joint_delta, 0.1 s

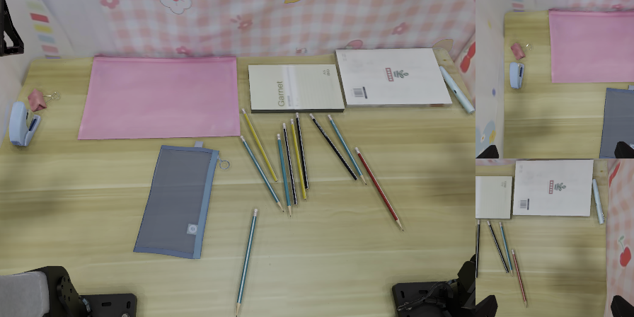R joints -13 77 97 -83 -7 -12, 279 -354 301, 46 2 -89, 1 -100 -2, 95. L joints 13 77 99 -83 5 12, 279 359 311, 48 2 -88, 0 -100 -2, 95. Camera -52 59 596, 50 -3 -87, -4 -100 1

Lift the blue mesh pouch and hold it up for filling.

L473501484507486479492
